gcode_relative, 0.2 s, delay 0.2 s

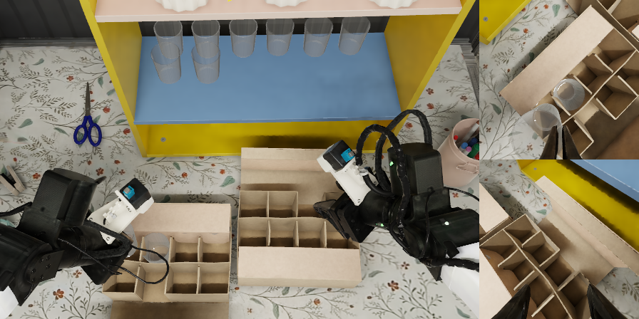R 301 -164 147, 48 52 -71, 71 -70 -4, 57. L 229 176 138, 32 -33 -89, -72 -69 0, 4. Camera 2 -8 869, 46 0 -89, -1 -100 0

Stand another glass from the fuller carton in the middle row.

T1 G91 G1 X-24.1 Y16.5 Z-5.8 A-2.8 B0.8 C11.6 S56.9
T2 G91 G1 X44.4 Y37.6 Z0.7 A-0.6 B-1.8 C8.6 S0.0
